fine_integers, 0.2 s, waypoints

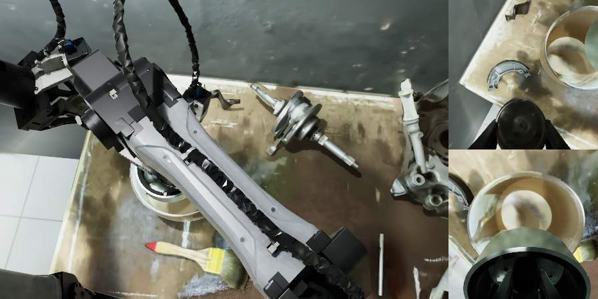R 252 121 155, 8 0 -100, -32 -95 -2, 29. L 310 293 184, 28 -41 -87, -82 -57 1, 48. Camera 93 -5 700, 35 8 -93, 22 -97 0
25162,12149,15509,-30892,5026,-1254,2861,30967,29275,18369,25083,-13015,6537,4795

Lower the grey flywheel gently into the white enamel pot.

25202,12798,14376,-30990,5015,-1118,0,30957,29255,18336,25087,-12983,6512,293
